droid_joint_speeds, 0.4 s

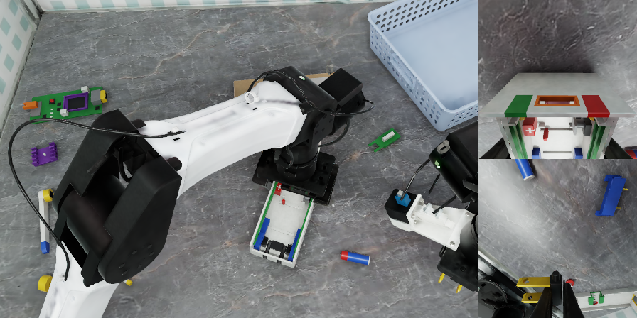R joints 28 71 49 -67 2 -32, 171 -223 102, 3 -4 -100, 86 -51 4, 10. L joints -46 131 104 -64 0 -27, 302 -7 35, -1 1 -100, -30 -95 -1, 72. Camera -1 5 713, 47 11 -88, 6 -99 -9

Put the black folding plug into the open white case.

[0.00, 0.00, 0.00, 0.00, 0.00, 0.00, 1.00, -0.05, -0.20, -0.31, 0.13, 0.00, -0.65, 0.33]
